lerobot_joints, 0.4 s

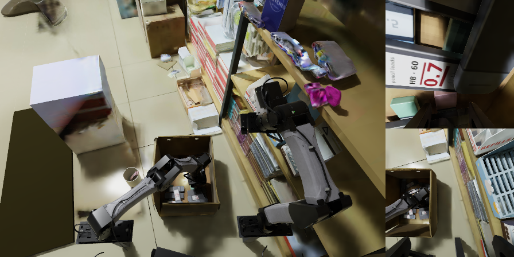R joints 16 78 100 -84 8 14, 282 -258 169, 48 0 -88, 0 -100 0, 92. L joints -49 189 137 -36 15 -56, 284 -82 -456, -18 -19 -96, 12 -98 17, 42. Camera -161 -7 837, 55 -3 -84, -4 -100 1
{"right_j1.pos": 15.8, "right_j2.pos": 78.2, "right_j3.pos": 100.2, "right_j4.pos": -83.8, "right_j5.pos": 8.4, "right_j6.pos": 13.6, "right_grip.pos": 100, "left_j1.pos": -49.2, "left_j2.pos": 188.7, "left_j3.pos": 137.1, "left_j4.pos": -36.0, "left_j5.pos": 15.5, "left_j6.pos": -56.0, "left_grip.pos": 46}

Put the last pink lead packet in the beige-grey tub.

{"right_j1.pos": 15.8, "right_j2.pos": 78.2, "right_j3.pos": 100.2, "right_j4.pos": -83.8, "right_j5.pos": 8.4, "right_j6.pos": 13.6, "right_grip.pos": 100, "left_j1.pos": -49.2, "left_j2.pos": 188.9, "left_j3.pos": 136.3, "left_j4.pos": -35.1, "left_j5.pos": 14.9, "left_j6.pos": -56.5, "left_grip.pos": 46}
